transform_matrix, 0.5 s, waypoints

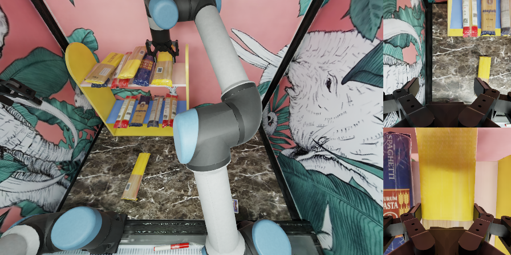R 649 106 460, 17 1 -99, 6 -100 0, 74. L 290 486 486, 26 1 -97, 6 -100 0, 85. Camera -27 -59 798, 63 3 -77, 6 -100 1
right matrix: 0.983 0.064 0.170 0.649 0.063 -0.998 0.014 0.106 0.170 -0.003 -0.985 0.460; gripper: 0.074
left matrix: 0.965 0.056 0.257 0.290 0.055 -0.998 0.012 0.486 0.257 0.002 -0.966 0.486; gripper: 0.085

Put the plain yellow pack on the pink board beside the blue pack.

right matrix: 0.983 0.074 0.169 0.650 0.073 -0.997 0.007 0.105 0.169 0.006 -0.986 0.436; gripper: 0.034
